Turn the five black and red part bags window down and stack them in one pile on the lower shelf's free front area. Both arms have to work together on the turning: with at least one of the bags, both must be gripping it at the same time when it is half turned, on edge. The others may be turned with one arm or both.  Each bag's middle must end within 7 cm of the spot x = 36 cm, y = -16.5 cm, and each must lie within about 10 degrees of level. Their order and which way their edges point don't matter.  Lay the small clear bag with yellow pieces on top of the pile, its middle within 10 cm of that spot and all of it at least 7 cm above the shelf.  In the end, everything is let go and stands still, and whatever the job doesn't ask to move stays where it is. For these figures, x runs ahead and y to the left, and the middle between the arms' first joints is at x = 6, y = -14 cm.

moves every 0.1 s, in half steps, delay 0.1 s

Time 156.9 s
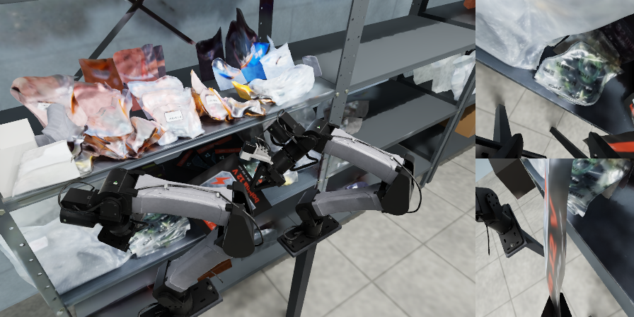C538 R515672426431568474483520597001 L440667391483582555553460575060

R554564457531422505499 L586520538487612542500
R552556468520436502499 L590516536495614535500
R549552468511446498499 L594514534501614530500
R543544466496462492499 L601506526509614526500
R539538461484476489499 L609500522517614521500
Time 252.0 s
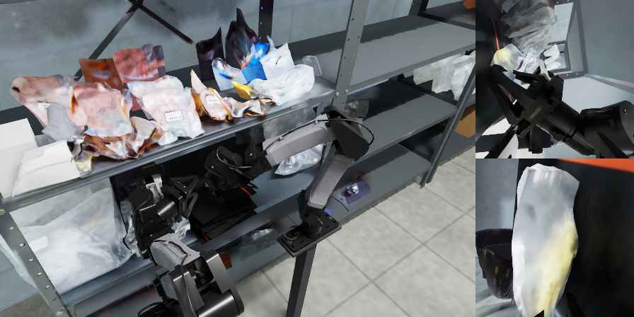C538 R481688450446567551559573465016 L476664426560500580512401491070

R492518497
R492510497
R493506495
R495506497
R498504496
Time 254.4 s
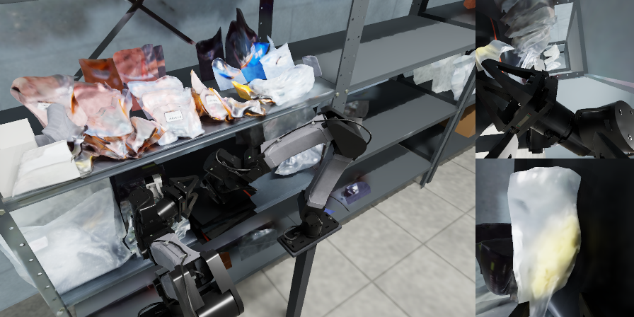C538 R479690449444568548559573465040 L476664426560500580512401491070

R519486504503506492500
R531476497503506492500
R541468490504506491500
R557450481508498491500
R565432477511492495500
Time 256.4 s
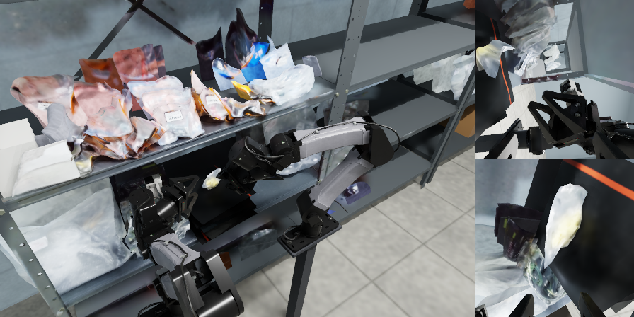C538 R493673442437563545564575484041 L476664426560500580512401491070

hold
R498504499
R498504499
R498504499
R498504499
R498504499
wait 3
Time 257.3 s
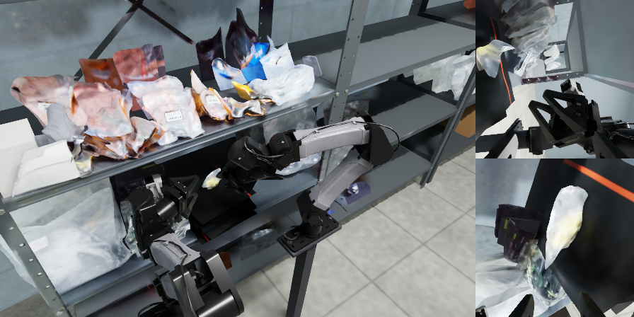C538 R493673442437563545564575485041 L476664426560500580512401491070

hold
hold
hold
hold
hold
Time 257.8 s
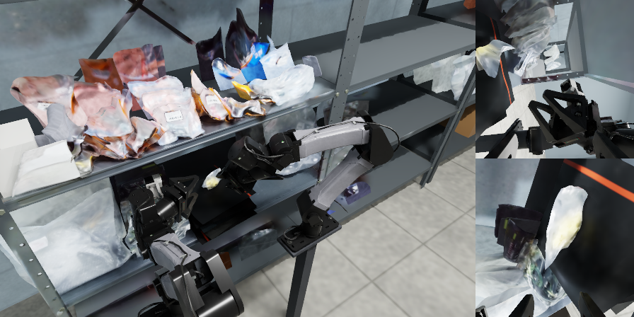C538 R493673442437563545564575485041 L476664426560500580512401491070

hold
hold
hold
hold
hold
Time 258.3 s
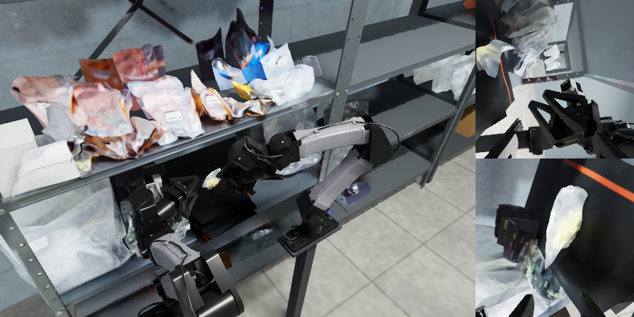C538 R493673442437563545564575485041 L476664426560500580512401491070

done
